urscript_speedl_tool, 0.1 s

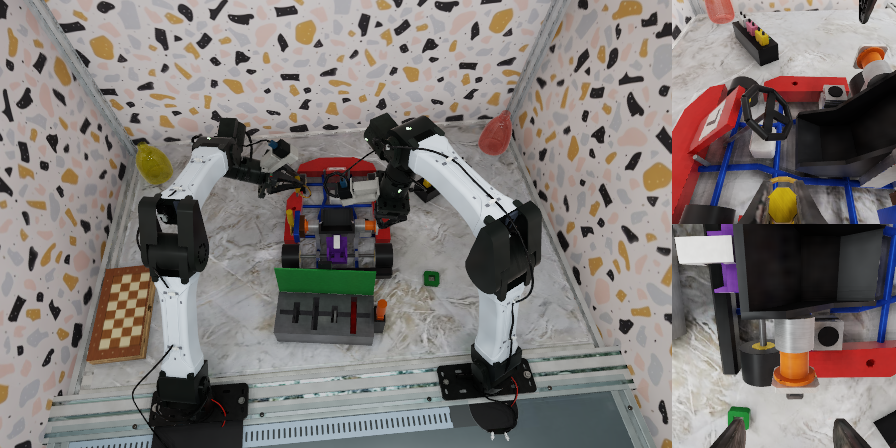R 92 744 501, -16 99 0, 0 0 100, 53. L -105 763 612, 90 44 6, 6 2 -100, 14. Camera 910, -1 84 54, 100 2 0

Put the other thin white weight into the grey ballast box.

speedl(in_tool([0.000, 0.000, 0.000, 0.00, 0.00, 0.00]), a=5) # right
rq_move(106) # right
speedl(in_tool([-0.030, -0.001, -0.004, 0.00, 0.00, 0.00]), a=5) # left
rq_move(255) # left
